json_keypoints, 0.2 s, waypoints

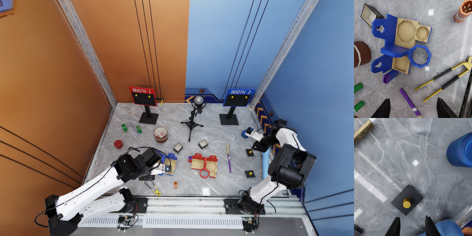R 311 -432 81, 22 16 -96, 70 -71 4, 31. L 143 173 158, 36 -16 -92, -93 -1 -36, 56. Camera -122 41 892, 63 1 -78, 1 -100 -1
{"right": {"points": [284.4, -451.2, 196.5, 293.3, -414.0, 79.9, 329.0, -450.2, 82.2]}, "left": {"points": [99.3, 191.7, 268.8, 107.1, 172.7, 144.6, 178.0, 173.3, 172.3]}}

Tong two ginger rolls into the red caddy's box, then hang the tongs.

{"right": {"points": [277.0, -452.1, 175.3, 280.9, -414.8, 58.6, 317.4, -449.7, 59.6]}, "left": {"points": [78.8, 182.9, 223.6, 77.8, 193.6, 98.3, 147.1, 171.6, 118.6]}}
